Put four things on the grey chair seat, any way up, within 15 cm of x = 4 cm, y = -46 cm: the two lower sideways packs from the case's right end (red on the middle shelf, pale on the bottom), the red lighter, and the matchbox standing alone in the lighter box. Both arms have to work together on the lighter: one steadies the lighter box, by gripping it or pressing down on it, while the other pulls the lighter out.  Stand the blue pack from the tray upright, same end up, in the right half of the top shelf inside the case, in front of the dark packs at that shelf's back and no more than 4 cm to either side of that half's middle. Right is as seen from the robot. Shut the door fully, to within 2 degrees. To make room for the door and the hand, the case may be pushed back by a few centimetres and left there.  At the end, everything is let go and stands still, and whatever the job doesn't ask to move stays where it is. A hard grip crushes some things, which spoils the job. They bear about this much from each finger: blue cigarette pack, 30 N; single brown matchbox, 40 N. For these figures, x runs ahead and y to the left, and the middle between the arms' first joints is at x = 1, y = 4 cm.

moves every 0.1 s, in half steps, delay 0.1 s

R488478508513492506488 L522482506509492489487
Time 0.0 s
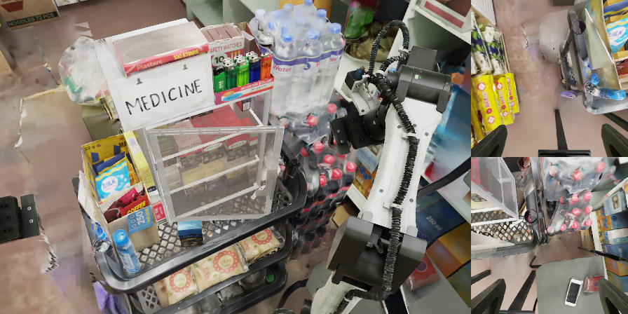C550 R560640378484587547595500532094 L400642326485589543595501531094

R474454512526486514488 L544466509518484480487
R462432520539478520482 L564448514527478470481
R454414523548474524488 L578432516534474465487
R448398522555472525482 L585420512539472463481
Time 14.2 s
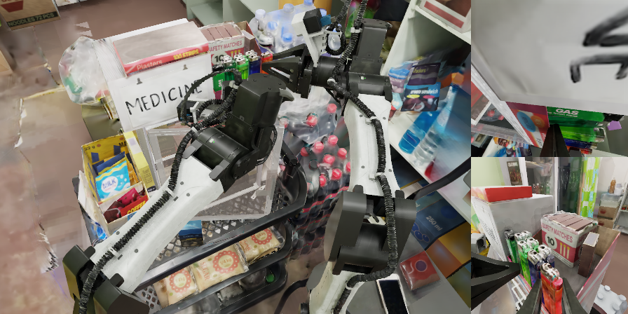C550 R513607398405505531531502595019 L498613389486519597496402519000

R501474498 L502508501
R501452498 L502508501
R500434500 L502508501
R512434497503504499500 L502508501
R526450496497512497500 L500508500
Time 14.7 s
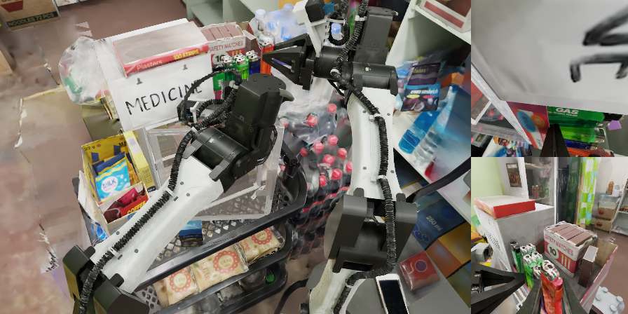C550 R513599397405506532532500595019 L498613389486519597496402519000

R549478494490526493500 L500508500
R569494494489540491500 L500508500
R582516489486548487500 L500508500
R582514476490550484500 L502506501
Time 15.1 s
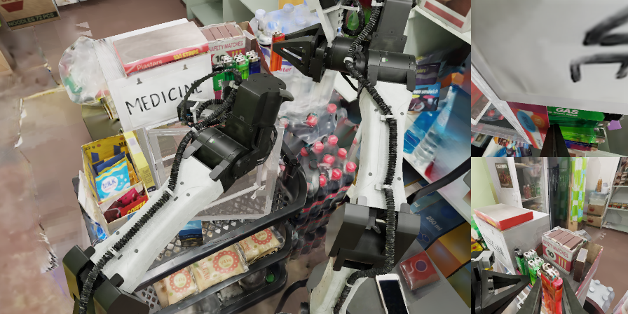C550 R519594395410510543543504590019 L498613389486519597496402519000

R576526464489546480500 L502506501
R574542464488542479500 L502504501
R556544479488530483500 L502504501
R551562486483526484500 L502492496
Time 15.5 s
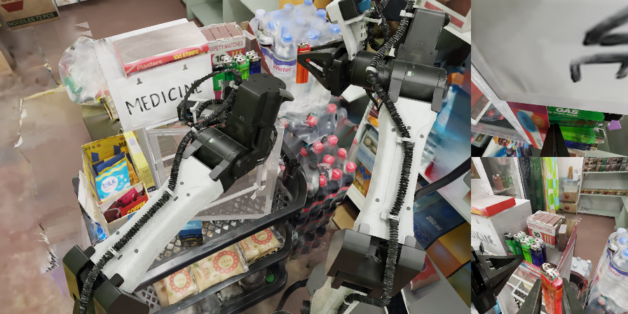C550 R530597388424520561563505577019 L498613389486519597496402519000

R549570485484522482500 L503478493
R551572480484522482500 L502470490498500504500
R551570475485522480500 L500466476498500508500
R547570473485520480500 L499462460499502511500
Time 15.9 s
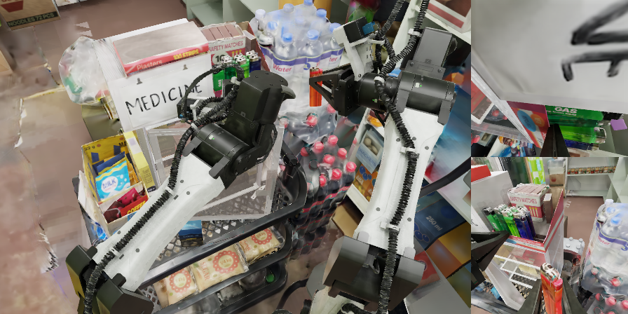C550 R536608385433532567573509568019 L498613389486522596500403523000

R548574472485520480500 L497456444500502513500
R537552482490514484500 L494452451504502511500
R539552483490514482500 L485436438508500510500
R541556483490516482500 L471418425512498512500
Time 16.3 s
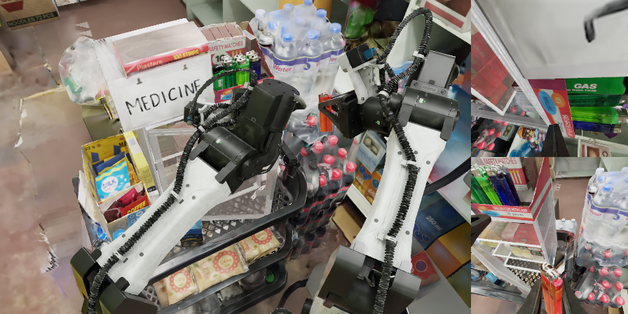C550 R542619381443544569580510560019 L502619385487530595512406531000

R548570476487520481500 L466404407513500515500
R539548483491514485500 L464396424517496506500
R540546485492514483500 L459404431518496508500
R544554485490514482500 L457424436515494511500
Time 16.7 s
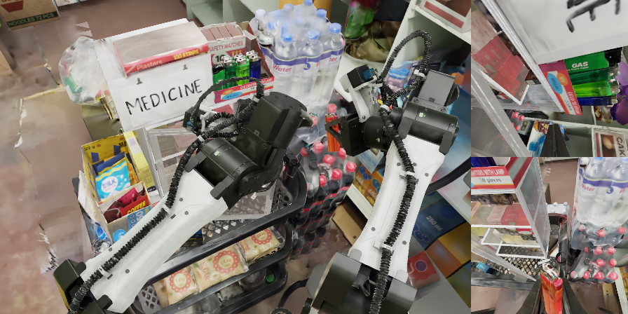C550 R547629377452554569585510552019 L502617375489532594524409534000

R549570479487518481500 L457438430511494518500
R542546486492514483500 L465430442515494511500
R542546486492514483500 L460432449515494511500
R546548486492516483500 L452440451514492513500
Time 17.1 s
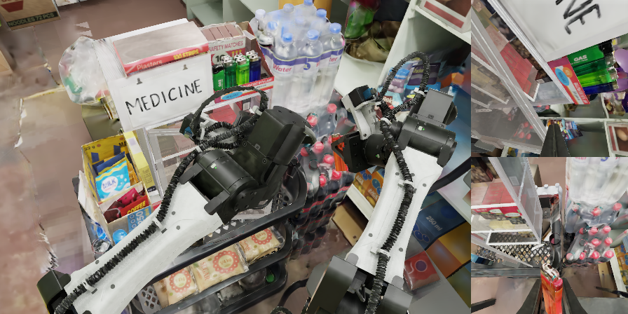C550 R552639372460563567589510544019 L501618367488534593537414536000

R553564480489518482500 L449450448512492517500
R546542490494514484500 L458444457516492509500
R549540494495514482500 L457446460516492509500
R553544491495516482500 L455454464515492511500
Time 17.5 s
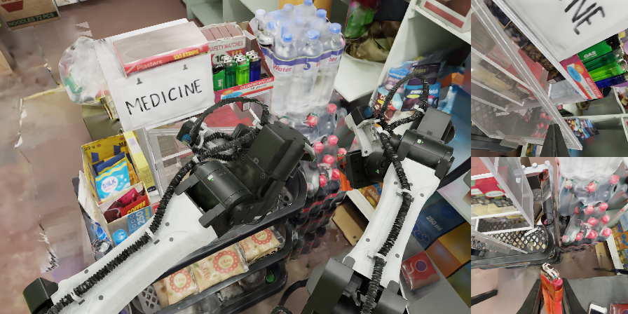C550 R556649368469572562593510535019 L499621362485536592548421538000

R558560485490518482500 L451462462512492517500
R548542491496514485500 L457452469516492509500
R550540492497514483500 L457452469516494509500
R553542489497516483500 L455456468515494511500
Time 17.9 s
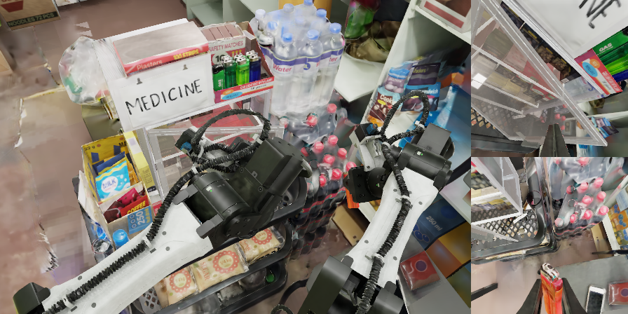C550 R561659363476579557596510526019 L495626358482538591558430541000

R559556481494518484500 L455462464513494515500
R551540490498514486500 L462450472516492508500
R553542491495514487500 L462454472517492510500
R555544490495516487500 L461460471516494514500
